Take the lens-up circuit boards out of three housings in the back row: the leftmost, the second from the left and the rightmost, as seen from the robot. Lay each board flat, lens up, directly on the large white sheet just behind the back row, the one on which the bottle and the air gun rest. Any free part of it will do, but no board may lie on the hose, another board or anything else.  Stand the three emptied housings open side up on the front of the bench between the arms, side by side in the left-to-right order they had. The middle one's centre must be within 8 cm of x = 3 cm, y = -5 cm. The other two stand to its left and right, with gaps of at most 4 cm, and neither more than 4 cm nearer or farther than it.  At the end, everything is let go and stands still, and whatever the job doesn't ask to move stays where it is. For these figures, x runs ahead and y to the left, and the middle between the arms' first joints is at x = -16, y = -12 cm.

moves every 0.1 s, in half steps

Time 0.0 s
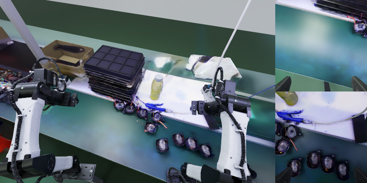C549 R588642341502588547600501495094 L412642352504588547600499492094

R487506505502498501460
R473514512504496502460
R444524523510492502460
R424526531517492501469
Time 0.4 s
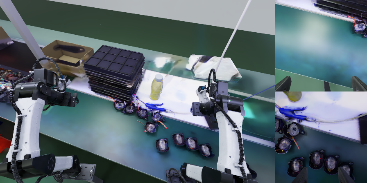C549 R581647342498589545600502500039 L412642352504588547600499492094

R401530543527490503478
R387532556533492504493
R376536569537494506500
R371536580541494507500
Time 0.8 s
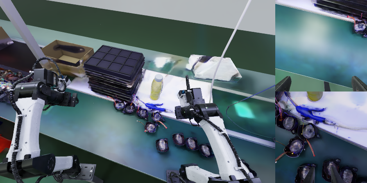C549 R561658347491586550599503514025 L412642352504588547600499492094

R371532586543496511500
R369528590545496512500
R363528594544496514500
R358534596543494513500
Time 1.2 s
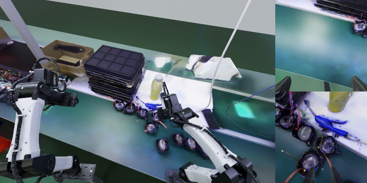C549 R539669355483579559597503524025 L412642352504588547600499492094

R357534593542494515500
R355530592544492515500
R353526591545492518500
R349524590545490518500
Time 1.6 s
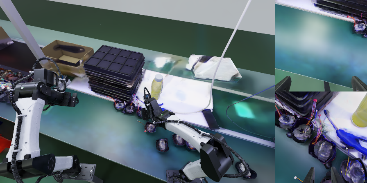C549 R516682365476571566594501533025 L412642352504588547600499492094

R349524585545490518500
R351520582543488517500
R364502577542490519500
R373480576541490521500
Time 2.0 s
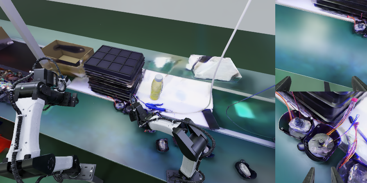C549 R496696373469563571591500541025 L412642352504588547600499492094

R397460567539492520500
R415458556534494518500
R444458541527498512500
R463460529520500509500
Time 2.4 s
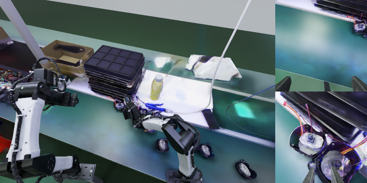C549 R486696378463555575590500544025 L412642352504588547600499492094

R475460522516500507500
R478462521514500508500
R478466519512500508500
R479468517512500508500
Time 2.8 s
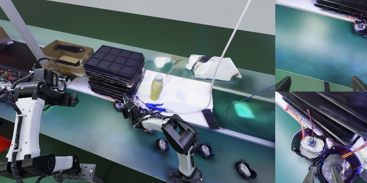C549 R485694379462552577590500544025 L412642352504588547600499492094

R483474514511500505500
R490486507505500502500
R497498503
hold
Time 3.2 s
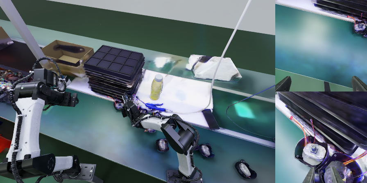C549 R483691381461548579590500544025 L412642352504588547600499492094

hold
hold
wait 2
R493502506
R487504514502500501500
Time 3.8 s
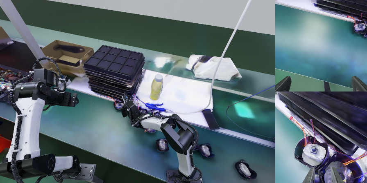C549 R483691382461548579590500544025 L412642352504588547600499492094

R477508522
R472516527502500501500
R464518536
R458518540503500503500
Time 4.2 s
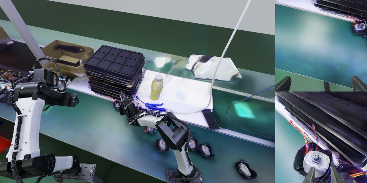C549 R477694387461547579590501544025 L412642352504588547600499492094

R458522540
R462528535
R475534522496500498500
R486536511495500496500
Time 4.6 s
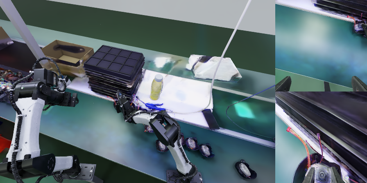C549 R471697393460545580590501544025 L412642352504588547600499492094

R495534502494500495500
R499532497494500495500
R502526495494500495500
R503520493495500496500
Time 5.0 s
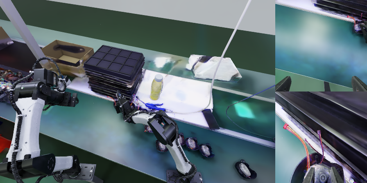C549 R471700394461546580590501544025 L412642352504588547600499492094

R502516495495500496500
R502516495495500496500
R502516495495500496500
R502516495495500496500
R502516495495500496500
R502514495
R504510495
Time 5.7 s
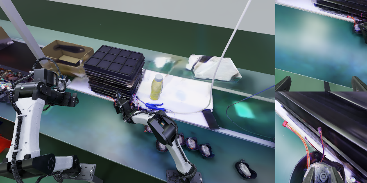C549 R471701393461547579590500544025 L412642352504588547600499492094

R503506497
R503504499
hold
hold
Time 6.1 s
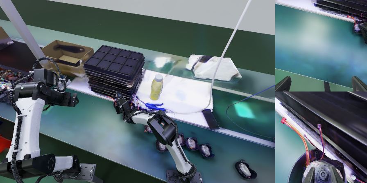C549 R471702393462549579590500544025 L412642352504588547600499492094

hold
hold
R500498500500500500476
R500498500500500500476
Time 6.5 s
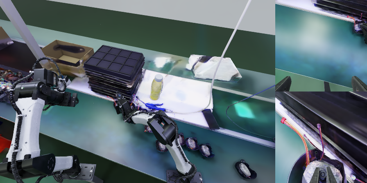C549 R471702393462549578590500544011 L412642352504588547600499492094

R500498500500500500491
R500498500500500500491
R500498500500500500491
R497490497
R493482492
R491462487499504502491
R489442482501506503491
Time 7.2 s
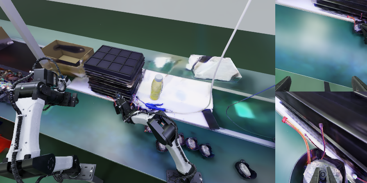C549 R470702392463550578590499544011 L412642352504588547600499492094

R513422471501510503491
R542404462502512505491
R586398451504516506491
R618410444506520507491
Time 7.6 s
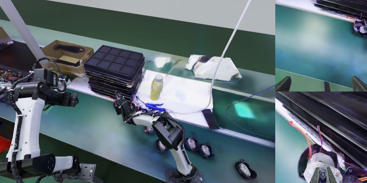C549 R476693385466551579592498540011 L412642352504588547600499492094

R643436442504524506491
R654454447504526506491
R664460467505528509491
R668456482508528510491
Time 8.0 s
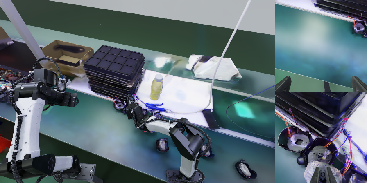C549 R499690375477554581595496530011 L412642352504588547600499492094

R667454501512526512491
R662458510514524513491
R656466525513520510491
R646472531511516509491
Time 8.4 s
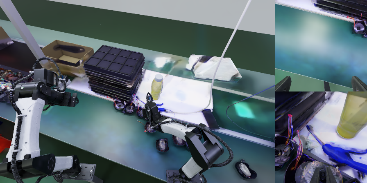C549 R528689378491553584599497513011 L412642352504588547600499492094

R638476545512512508491
R631480551512510508491
R623482562513508506491
R617488571513508506491
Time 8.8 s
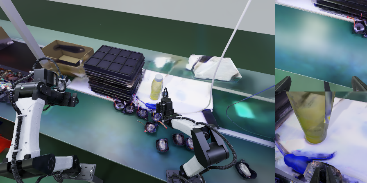C549 R553689386502552585600498499011 L412642352504588547600499492094

R608496586512506503491
R603492602512506503491
R598482613516506503491
R597480616516508503491
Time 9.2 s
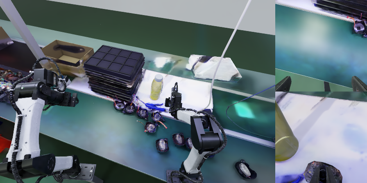C549 R572693401510554584599498489011 L412642352504588547600499492094

R592492612514508502491
R589502604513508501491
R574520584511502500491
R562534567509498500491
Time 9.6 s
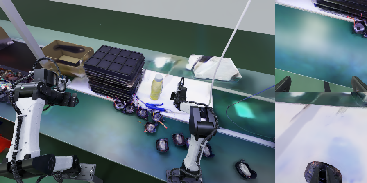C549 R587698417517552584598499481011 L412642352504588547600499492094

R535540544509494500491
R515538529511492500491
R502518521515492500491
R498502519517492501491
